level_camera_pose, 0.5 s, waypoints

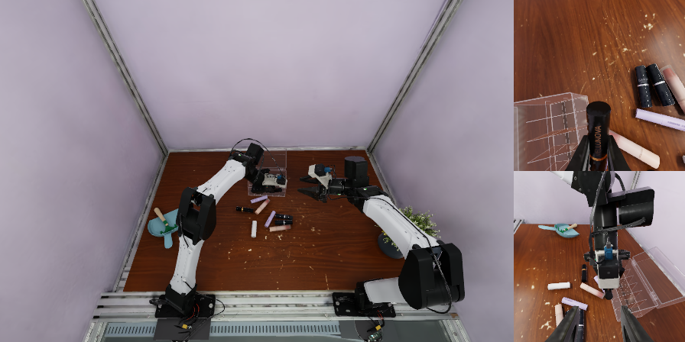R 150 631 454, -92 28 28, 25 -15 96, 40. L 53 760 523, 60 80 3, -25 22 -94, 18. Camera 872, -1 77 64, 100 2 0
R537658363408528528525485596040 L513690381560580503475522406018

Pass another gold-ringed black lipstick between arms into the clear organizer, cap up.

R527665370409528532528484595040 L510678377580558488472519406000
